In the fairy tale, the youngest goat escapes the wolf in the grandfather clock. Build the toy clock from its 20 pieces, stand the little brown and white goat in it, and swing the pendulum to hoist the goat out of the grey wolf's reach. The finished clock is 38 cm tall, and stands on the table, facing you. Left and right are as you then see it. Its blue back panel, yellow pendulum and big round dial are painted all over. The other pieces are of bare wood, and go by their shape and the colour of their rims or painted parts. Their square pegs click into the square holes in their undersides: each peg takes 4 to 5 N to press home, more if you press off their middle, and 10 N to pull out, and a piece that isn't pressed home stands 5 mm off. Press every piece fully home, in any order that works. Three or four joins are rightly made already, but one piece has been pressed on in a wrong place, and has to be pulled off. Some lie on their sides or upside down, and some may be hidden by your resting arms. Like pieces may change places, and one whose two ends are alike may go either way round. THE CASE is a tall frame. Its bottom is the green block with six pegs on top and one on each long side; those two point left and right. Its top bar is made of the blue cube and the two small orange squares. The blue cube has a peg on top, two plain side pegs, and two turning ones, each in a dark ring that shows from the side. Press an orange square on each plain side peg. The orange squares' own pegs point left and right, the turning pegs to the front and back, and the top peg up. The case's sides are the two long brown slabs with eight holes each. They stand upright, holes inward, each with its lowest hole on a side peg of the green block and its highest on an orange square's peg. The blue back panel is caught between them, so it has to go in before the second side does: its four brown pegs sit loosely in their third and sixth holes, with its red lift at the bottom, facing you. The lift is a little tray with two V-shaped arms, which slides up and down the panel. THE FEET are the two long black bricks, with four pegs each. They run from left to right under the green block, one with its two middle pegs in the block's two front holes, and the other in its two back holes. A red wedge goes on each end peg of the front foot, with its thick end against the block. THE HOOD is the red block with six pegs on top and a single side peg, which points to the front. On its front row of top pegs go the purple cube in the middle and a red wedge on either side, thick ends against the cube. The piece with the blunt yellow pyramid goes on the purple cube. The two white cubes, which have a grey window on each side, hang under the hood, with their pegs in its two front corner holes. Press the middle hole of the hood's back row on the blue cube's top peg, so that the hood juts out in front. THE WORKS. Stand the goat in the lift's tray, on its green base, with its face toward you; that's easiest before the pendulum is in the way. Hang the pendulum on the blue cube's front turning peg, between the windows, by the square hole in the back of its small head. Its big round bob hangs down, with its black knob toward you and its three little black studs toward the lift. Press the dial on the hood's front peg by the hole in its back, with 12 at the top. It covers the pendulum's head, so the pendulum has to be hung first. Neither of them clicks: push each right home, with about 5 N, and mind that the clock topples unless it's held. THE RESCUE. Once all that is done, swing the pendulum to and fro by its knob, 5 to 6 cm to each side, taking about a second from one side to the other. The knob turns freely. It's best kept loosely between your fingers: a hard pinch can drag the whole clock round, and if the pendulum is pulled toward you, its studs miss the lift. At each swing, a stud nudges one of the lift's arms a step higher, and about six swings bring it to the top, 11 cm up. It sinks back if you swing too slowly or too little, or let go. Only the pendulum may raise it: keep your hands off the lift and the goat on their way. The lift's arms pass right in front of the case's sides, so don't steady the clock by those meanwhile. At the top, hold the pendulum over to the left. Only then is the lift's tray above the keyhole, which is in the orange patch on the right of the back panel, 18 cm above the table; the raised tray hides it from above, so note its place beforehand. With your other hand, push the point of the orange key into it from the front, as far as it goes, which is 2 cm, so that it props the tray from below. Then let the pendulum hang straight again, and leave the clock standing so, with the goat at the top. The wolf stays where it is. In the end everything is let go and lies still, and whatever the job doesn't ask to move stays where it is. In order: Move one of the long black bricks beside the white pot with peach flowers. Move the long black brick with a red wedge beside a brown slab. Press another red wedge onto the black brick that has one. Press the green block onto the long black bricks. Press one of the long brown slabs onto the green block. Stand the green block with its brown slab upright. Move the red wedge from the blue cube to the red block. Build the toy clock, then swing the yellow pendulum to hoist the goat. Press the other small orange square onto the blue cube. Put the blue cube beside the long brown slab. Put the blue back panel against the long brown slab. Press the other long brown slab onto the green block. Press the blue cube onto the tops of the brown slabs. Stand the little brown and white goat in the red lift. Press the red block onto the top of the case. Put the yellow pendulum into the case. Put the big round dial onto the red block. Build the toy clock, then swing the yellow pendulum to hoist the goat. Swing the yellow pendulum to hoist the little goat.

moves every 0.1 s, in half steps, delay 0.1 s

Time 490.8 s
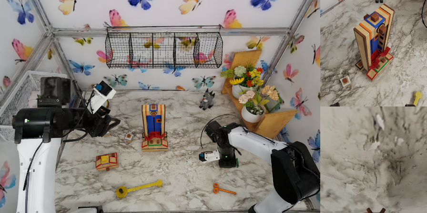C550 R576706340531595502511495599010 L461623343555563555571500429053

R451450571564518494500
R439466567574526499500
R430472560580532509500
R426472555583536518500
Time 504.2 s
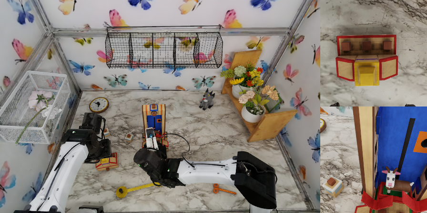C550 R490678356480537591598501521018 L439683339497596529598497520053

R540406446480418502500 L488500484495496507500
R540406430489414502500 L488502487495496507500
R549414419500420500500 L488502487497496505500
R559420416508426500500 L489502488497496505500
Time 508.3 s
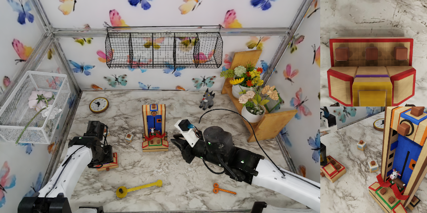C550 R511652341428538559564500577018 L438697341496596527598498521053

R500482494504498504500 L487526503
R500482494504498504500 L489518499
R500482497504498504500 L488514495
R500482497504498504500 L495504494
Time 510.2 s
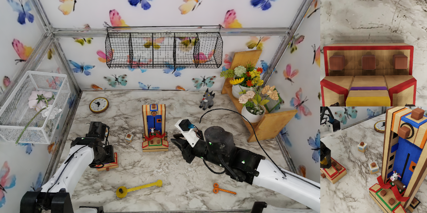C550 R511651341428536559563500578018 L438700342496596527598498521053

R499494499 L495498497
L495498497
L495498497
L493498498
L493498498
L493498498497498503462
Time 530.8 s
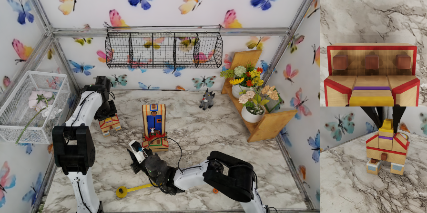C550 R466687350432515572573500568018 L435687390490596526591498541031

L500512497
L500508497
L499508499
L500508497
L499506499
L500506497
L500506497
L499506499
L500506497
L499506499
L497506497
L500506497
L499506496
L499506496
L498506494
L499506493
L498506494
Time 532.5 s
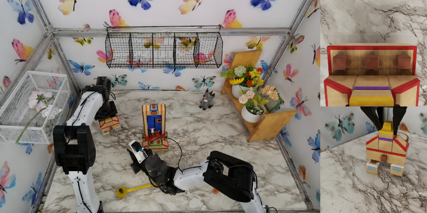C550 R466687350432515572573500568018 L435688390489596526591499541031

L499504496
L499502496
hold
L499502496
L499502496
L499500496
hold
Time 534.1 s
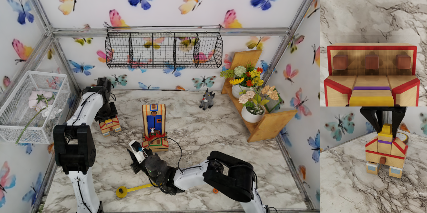C550 R466687350432515572573500568018 L435689390489596525591500541031

L500506500
L500506500
hold
hold
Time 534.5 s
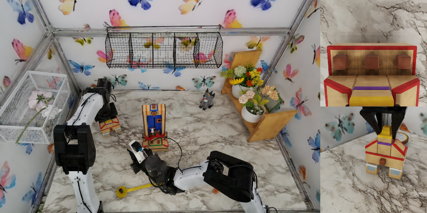C550 R466687350432515572573500568018 L434690389489596525591500541031

hold
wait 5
L502518493496500498490
L504534486492500497490
L508546479485500495490
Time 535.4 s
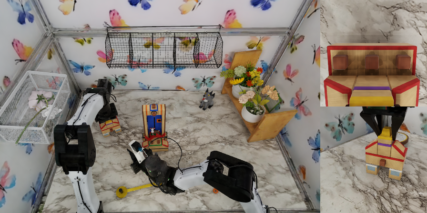C550 R466687350432515572573500568018 L435691389489596525591500541031

L512554471479500492490
L513566464474500491490
L517580456468500488490
L515578457468500491490
L515578457468500491490
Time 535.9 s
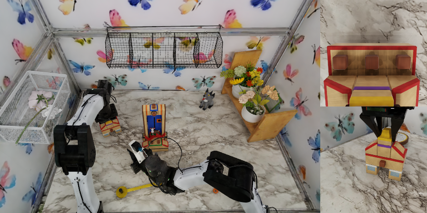C550 R466687350432515572573500568018 L435691389489596526591500541031

L514578455468500491490
L515578457468500491490
L509556468476500494490
L502534482485500498490
L499518493492500500490
L496500501499500501490
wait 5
R530508500491492490500
R559516501481484479500
R608526495468476470500
R641520493459472466500
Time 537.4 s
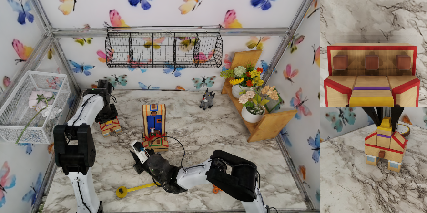C550 R471691351431523569570499571018 L435691389489596525591500541031

R652520469451468472500
R651532444442464474500
R641512454450470486500
R634484480459480496500
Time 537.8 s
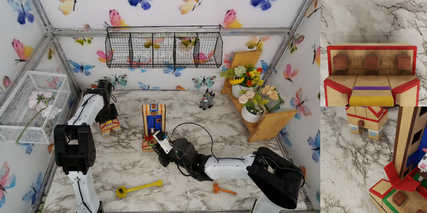C550 R495689353429542556564506576018 L435691389489596525591500541031

R612432521478492509500
R590394543491496516500
R566380551499496517500
R554368554504496520500
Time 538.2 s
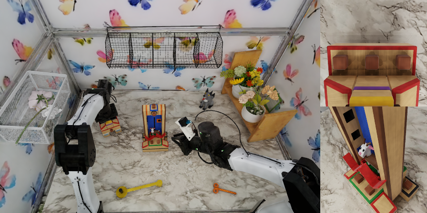C550 R515678361428543554565516574018 L435691389489596525591500541031

R555370544507496517500
R560376535509496516500
R570372531513498515500 L499494490
R579366529519500515500 L497486479496500501490
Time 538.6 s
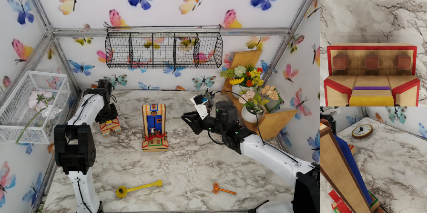C550 R525657374426532560567518573018 L435691389489596525591500541031

R572378521519502512500 L501470475
R562392512516502509500 L506454471494500500490
R542420502512500505500 L522432462499504499490
R530440497510500505500 L536416460504506496490
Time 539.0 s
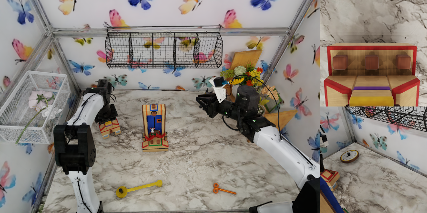C550 R539639382429520567570514570018 L435690387489597521591502541031

R515466490 L562410440512510495490
R508478485 L577402421515512492490
R489508451502486496540 L581404404518514490490
R476534419502474490540 L574416397515512490490
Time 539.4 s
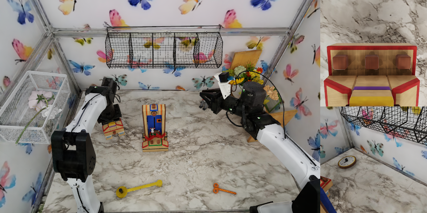C550 R541635383429518568570513570027 L443681379491597523594501535031

R466564375504458483540 L566430393511512488490
R458582347504446478529 L560438393511512488490
R456586333507440478520 L556444389509514486490
R461584326510436478506 L553446386511514485490
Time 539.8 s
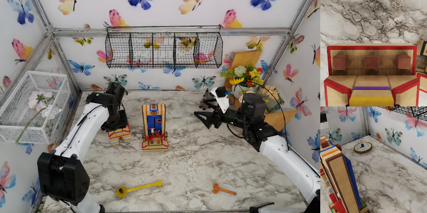C550 R537644368420523556558506581082 L454672364496596528597496525031

R472576343520444480500 L560444399515516481490
R481568361528450480500 L566444412518518478490
R480556400529462485500 L586454431520522474490
R473546430529468488500 L604464442519526473490
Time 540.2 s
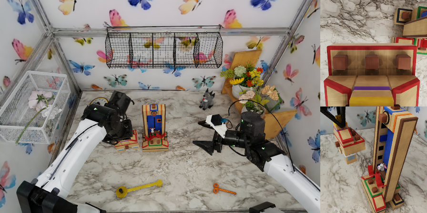C550 R533655347411527537536492593085 L464664349506594535599489513031

R464548454512476492500 L620476457516528473490
R459552466499480496500 L628480469514528471490
R471540480493488498500 L629486476513526470490
R488528489494494500500 L630492478509526471490
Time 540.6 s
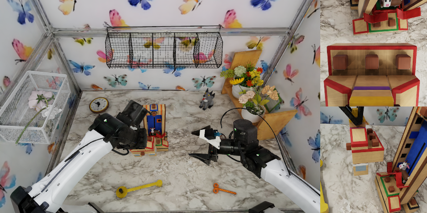C550 R527662340408529527523485596085 L481662341520591537598481494031

R498510491 L614498481504522475490
R498504489 L600496483503518479490
R499506487 L573488489504512480490
R499508487 L557480492505508482490
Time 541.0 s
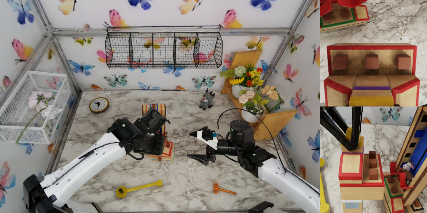C550 R526663340408529526522484596085 L497665337529590532595476481031

R501510489 L538472498505504482490
R501508489 L528470502507500483490
R502510487 L511456509507500483490
R501510486 L499442517507500483490
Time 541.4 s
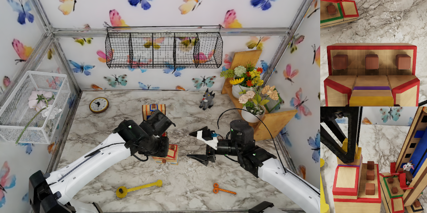C550 R526663340408529526522484596085 L500666336530590531595475480031

R499510487 L499444514507500483490
R501510489 L500456508506500486490
R502510487 L503474500505502490490
R502510487 L504476499505502490490
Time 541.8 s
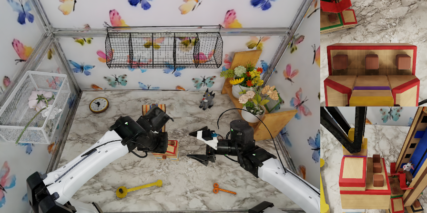C550 R526663340408528526522484596085 L500662338533589532594473480031

R502510487 L506474500505502490490
R502510487 L506474500506502489490
R502510487 L507474502506502489490
R501506489 L507472502506502489490
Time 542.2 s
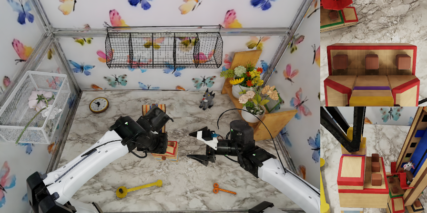C550 R526663340408529526522485596085 L499663337532589531594473480031

R499502490 L507472502506502489490
R499500493 L507472502506502489490
R500502494 L508472503505502488490
R500502494 L508472503505502488490
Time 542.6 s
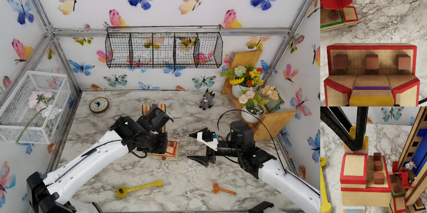C550 R526663339408529525522485596085 L499663337532589531594473480031

R500502494 L508474503506502489490
R499504496 L507476502506500489490
R499504496 L505476503506500489490
R499504496 L505476503506500489490
R500504497 L505476503506500489490
R500502497 L505476503506500489490
R500502497 L507476502506500489490
R500502497 L505476503508500491490
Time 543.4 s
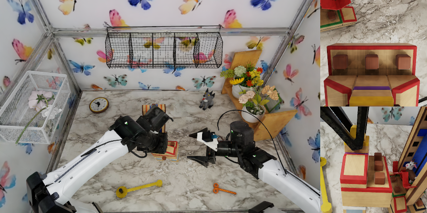C550 R526663339408529525522485596085 L500662337533589531594472479031

R500502497 L504480502506500492490
R500502497 L503484503505500493490
R500502497 L504486502503500495490
L503486503503500495490
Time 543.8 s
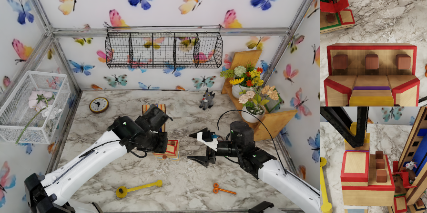C550 R526663339408529525522485596085 L500661337534588532593471479031

R500502497 L503486503503500495490
L503486503503500495490
L503486503503500495490
L503486503503500495490
L503486503504500496490
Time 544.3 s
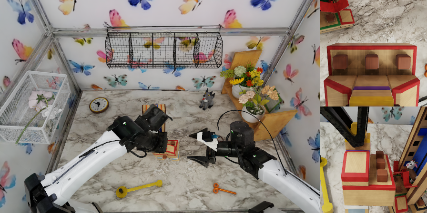C550 R526664339408529525522486597085 L500661337535588532593471479031

L504486502504500496490
L504486502504500496490
L504486502504500496490
R492504500 L504488502504500496490
R483510502 L504488502
R470516505499500501500 L504488502
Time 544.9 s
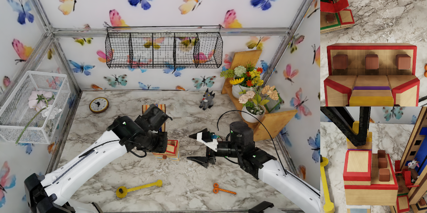C550 R525664338407529524521487597085 L500661337535588532593471479031

R462520515500502503500 L504488502
R458520522501504504500 L504488502503500495490
R455516524502506506500 L503488500
R452502530505508506500 L503490500
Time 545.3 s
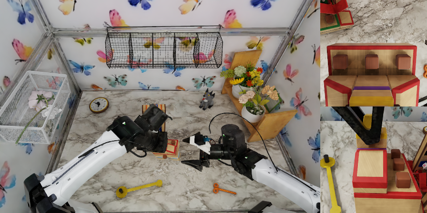C550 R519669336407531520518491598085 L500661338536588533593470479031

R449492532508508506500 L503494500
R456484534508508506500 L503494500
R457476533508506506500 L513492499500504494490
R463472530508504506500 L520488498503504492490
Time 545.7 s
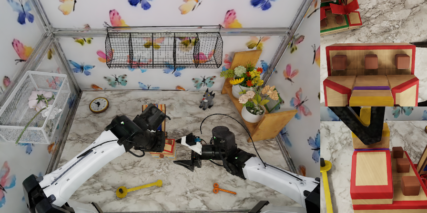C550 R513672338407531521519492598085 L497661338531589534595473482031

R467470526509504508500 L526488496501506489490
R475468523511502506500 L530486492499508487490
R480468520512502508500 L535486491499510484490
R485478516512500508500 L535486491499512484490
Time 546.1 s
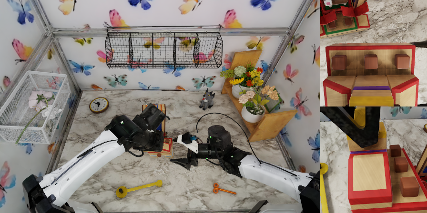C550 R511673340408532522521493598085 L495661339528589536596476484031

R488488513512500508500 L536486489499512484490
R488488513512500508500 L536486489499512484490
R489488512511500506500 L536486489499512484490
R491488511510500505500 L538486488499512484490
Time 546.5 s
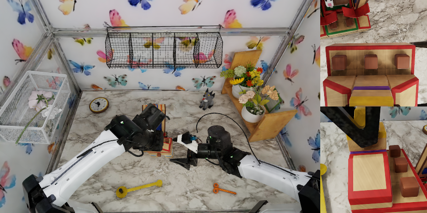C550 R510673340408531522521492597085 L495661340528589536596476484031

R491488511510500505500 L538486488499512484490
R491488511510500505500 L536486489499512484490
R491488511510500505500 L536486489499512484490
R491488511508500506500 L536486489499512484490
R491488511510500505500 L536486489499512484490
R491488511508500506500 L538486488497512484490
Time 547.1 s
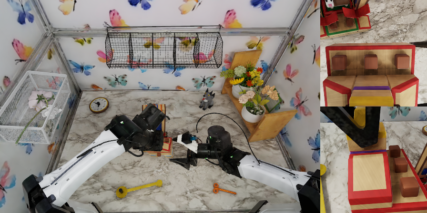C550 R510673340407530523521491597085 L495661340528589537596476484031

R492488509507500505500 L538488488497512484490
R491488508507500505500 L535488488497512484490
R491488508507500505500 L535488488498512486490
R491488508507500505500 L535488488498512486490
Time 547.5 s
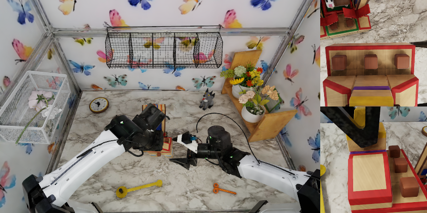C550 R510673340407530523521491597085 L495661340528589537596476484031

R491488508507500505500 L535488488498512486490
R491488508507500505500 L516494494499506493490
R491488508507500505500 L500500500500500500490
R493488507507500505500 L499502499
R484484512511498506500
R475480517514496509500 L500502497
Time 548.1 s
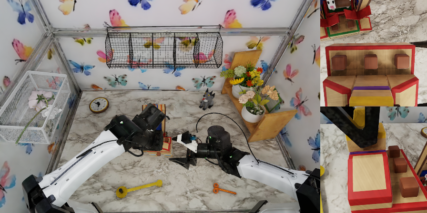C550 R510672341407529523521490597085 L495661340527589538596477484031

R473480518512496511500 L502504496
R472480517511494509500 L506504492
R474478513509494510500 L512504489495504497490
R472478511508492509500 L515504487493506495490
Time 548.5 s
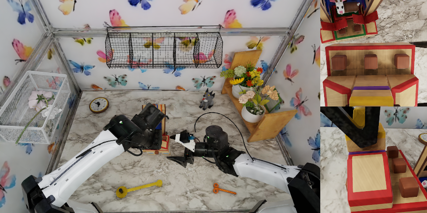C550 R507673343406525524521487597085 L493661341524588540597479487031

R472478511508490509500 L518504484492508494490
R471478512508490509500 L519504483492510494490
R475476508507492507500 L524504482492512491490
R481476506507494507500 L530504479491512490490
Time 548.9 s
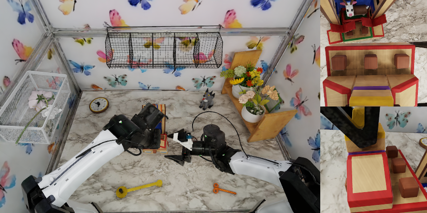C550 R505673345405523522519486597085 L491661342521588542598482489031

R486474502505496506500 L533504476491514490490
R490478501504496504500 L533504476491514490490
R493484498500496503500 L533502476491516490490
R495484497 L533502476491514490490
R495484497 L533504476491516490490
R495484497 L533502476491516490490
R495484497 L533504476491514490490
R495484497 L533504476491514490490
R495484497 L533504476491516490490
R495484497 L533504476491516490490
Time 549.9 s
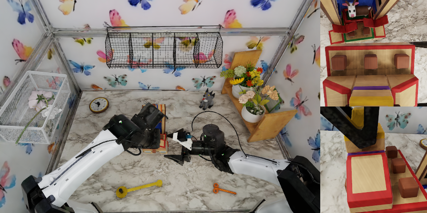C550 R505673345405523521519487597085 L491661342520588542598482490031

R495486497 L533504476491514490490
R496484498 L533504476491514490490
R496486498 L533502476491514490490
R495484497 L533504476491516490490
R495486497 L533504476491516490490
R495484497 L533504476491516490490
R496486498 L533504476491514490490
R487480501504490504500 L533502476491514490490
R479474503505486506500 L531502478491514490490
R473474508508484509500 L531504478491514490490
R468474509509484510500 L534504478489516488490
R475472508512488511500 L540502475490518485490
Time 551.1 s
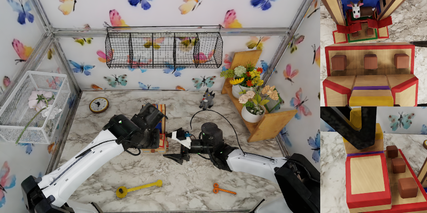C550 R503673345404523518516489598085 L489661343518589543598484491031

R477470510515490511500 L545502476490518485490
R475470511515490511500 L550500475490520482490
R474468513516490512500 L550500475490520482490
R478468511515492511500 L554500473488522481490
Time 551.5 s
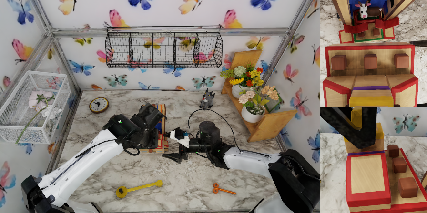C550 R501674346403521514512489599085 L487661343515589543599486493031

R482468510515496511500 L557498474489522478490
R487472512515500508500 L558498472489524478490
R489476515515502508500 L558498472489524478490
R491478514515502508500 L558498472489524478490
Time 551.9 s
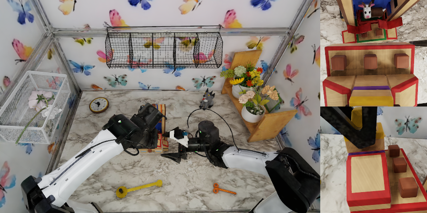C550 R501674346403520513511489599085 L487661343514589544599487494031

R491478514515502508500 L560500474489524478490
R491478514514502506500 L561500472489524478490
R491478514514502506500 L561500472489524478490
R491480514514502506500 L561500472489524478490
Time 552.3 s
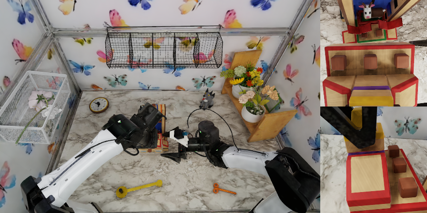C550 R501674346403520513511489599085 L487661343514589544599487494031

R491480514514502506500 L561500472489524478490
R492480512514502506500 L561500472489524478490
R492480512514502506500 L561500472489524478490
R492480512514502506500 L561500472489524478490
R492480512514502506500 L561500472489524478490
R492480512514502506500 L561500472489524478490
R492480512514502506500 L561500472489524478490
R492480512514502506500 L561500472489524478490
R492480512512502505500 L561500472489524478490
R492480512512502505462 L561500472489524478490
R492480512512502505462 L561500472489524478490
R488480505511498506480 L559500477490522480490
R487480503511498506500 L558500475490524480490
